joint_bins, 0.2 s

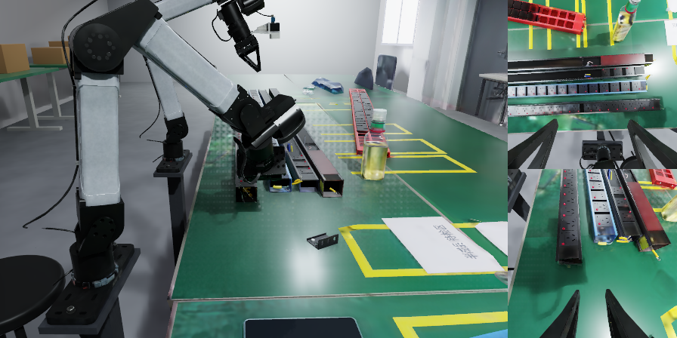R joints 30 96 56 -18 -35 -50, 287 -34 96, 9 71 -70, 100 -4 8, 36. L joints 13 77 98 -85 6 12, 271 356 314, 46 1 -89, 0 -100 -1, 95. Camera 269 -826 407, -1 94 -34, 100 1 0

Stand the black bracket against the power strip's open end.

128 139 158 90 147 107 111 128 128 128 128 128 128 255
